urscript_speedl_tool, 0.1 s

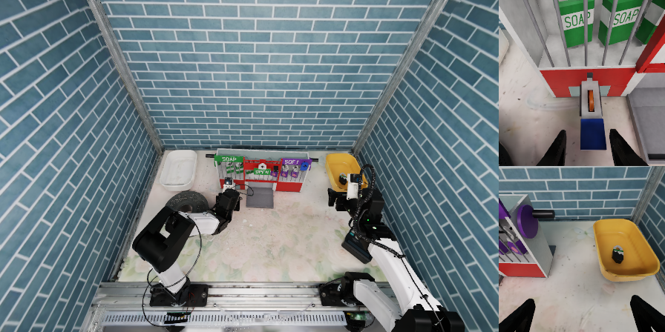R 373 693 456, 0 42 91, 100 0 0, 93. L -81 813 514, 4 51 86, 100 2 -5, 43. Camera 893, 1 77 64, 100 -1 0

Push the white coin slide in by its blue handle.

speedl(in_tool([0.000, 0.000, 0.000, 0.00, 0.00, 0.00]), a=5) # right
rq_move(0) # right
speedl(in_tool([-0.025, 0.011, 0.009, 0.00, 0.00, 0.00]), a=5) # left
rq_move(135) # left
